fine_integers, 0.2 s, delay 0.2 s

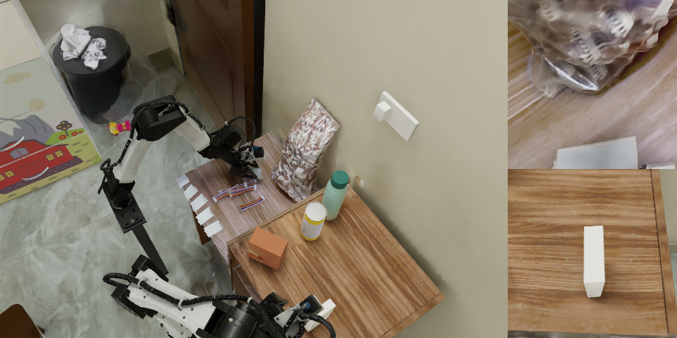R 220 -416 401, 71 3 -70, 4 -100 0, 94. L 462 149 46, 56 -45 -69, -61 -79 2, 46. Camera 46 -520 1285, 28 46 -84, 85 -52 0
22014,-41622,40128,-28799,-483,-12085,9375,46181,14852,4599,25257,-8476,10630,4619

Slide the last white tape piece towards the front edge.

22004,-41594,40133,-28795,-489,-12086,9397,41851,11470,6723,23587,-11064,10706,3943
